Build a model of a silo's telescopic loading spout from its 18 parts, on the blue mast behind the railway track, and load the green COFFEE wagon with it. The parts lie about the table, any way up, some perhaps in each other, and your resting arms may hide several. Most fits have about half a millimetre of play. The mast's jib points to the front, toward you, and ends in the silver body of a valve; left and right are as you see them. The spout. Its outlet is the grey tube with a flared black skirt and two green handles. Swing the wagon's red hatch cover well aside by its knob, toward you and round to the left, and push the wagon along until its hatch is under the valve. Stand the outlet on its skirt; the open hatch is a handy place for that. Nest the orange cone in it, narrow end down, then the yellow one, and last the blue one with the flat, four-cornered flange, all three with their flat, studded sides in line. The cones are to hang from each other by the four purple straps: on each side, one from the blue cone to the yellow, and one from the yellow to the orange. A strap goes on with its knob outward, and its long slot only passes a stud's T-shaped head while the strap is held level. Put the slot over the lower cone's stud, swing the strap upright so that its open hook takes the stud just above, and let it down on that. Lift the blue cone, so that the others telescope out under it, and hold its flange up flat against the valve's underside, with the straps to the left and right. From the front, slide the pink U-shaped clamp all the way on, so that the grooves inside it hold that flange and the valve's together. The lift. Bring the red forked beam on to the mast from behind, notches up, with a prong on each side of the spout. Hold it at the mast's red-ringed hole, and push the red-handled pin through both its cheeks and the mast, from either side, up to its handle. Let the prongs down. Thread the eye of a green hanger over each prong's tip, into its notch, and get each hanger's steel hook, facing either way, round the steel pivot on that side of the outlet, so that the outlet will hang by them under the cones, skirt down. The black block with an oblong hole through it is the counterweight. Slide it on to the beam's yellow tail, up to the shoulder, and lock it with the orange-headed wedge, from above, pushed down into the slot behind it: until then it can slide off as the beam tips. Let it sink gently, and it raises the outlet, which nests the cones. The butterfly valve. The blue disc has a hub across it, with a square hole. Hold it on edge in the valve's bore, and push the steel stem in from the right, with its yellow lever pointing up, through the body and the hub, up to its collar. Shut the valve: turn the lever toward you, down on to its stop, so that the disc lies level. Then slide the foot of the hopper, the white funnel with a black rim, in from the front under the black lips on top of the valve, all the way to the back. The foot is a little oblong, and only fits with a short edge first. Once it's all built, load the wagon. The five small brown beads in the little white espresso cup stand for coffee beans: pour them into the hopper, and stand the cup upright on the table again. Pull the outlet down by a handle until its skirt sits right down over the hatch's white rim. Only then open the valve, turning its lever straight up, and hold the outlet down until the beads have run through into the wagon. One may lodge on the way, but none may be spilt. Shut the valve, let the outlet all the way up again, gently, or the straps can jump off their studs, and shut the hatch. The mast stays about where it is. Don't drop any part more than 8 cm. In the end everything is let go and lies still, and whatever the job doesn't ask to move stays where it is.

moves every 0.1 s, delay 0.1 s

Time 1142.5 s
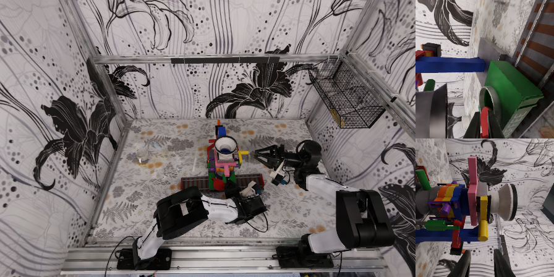C551 R545656367402501519499400499028 L523701360485535593523592469009

L490503507503495514500
L491503507503495513500
L492503506503495513500
L493502507504495512500
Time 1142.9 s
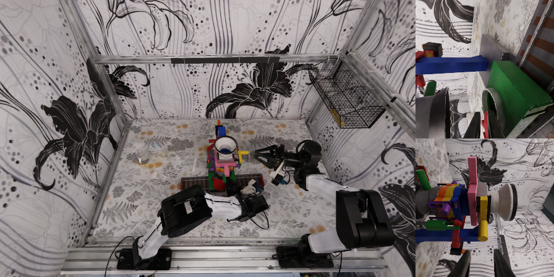C551 R545656367402501519499400499028 L523701362480533592519594471009

L492503507504495512500
L491503506503495513500
L492502506503496513500
L492502504503497512500
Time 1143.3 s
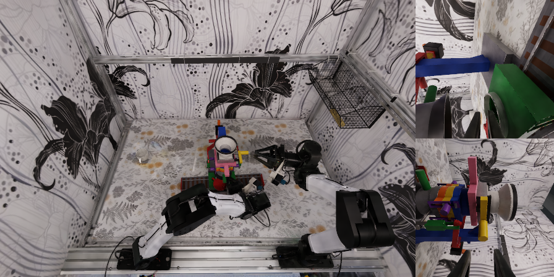C551 R545656367402501519499400499028 L523701365475531592516595472009

L491502502503498511500
L491503501502498510500
L492503501502498509500
L492503501502498509500
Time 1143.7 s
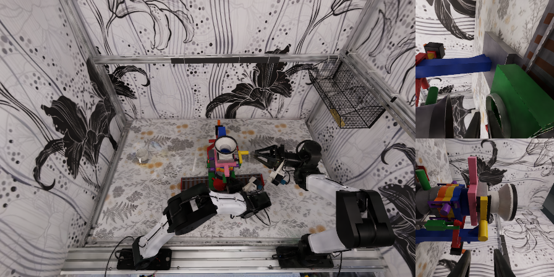C551 R545656367402501519499400499028 L523701365474530592514595473009

L493503501502498508500
L494503500502499507500
L496501500502499505500
L498498500
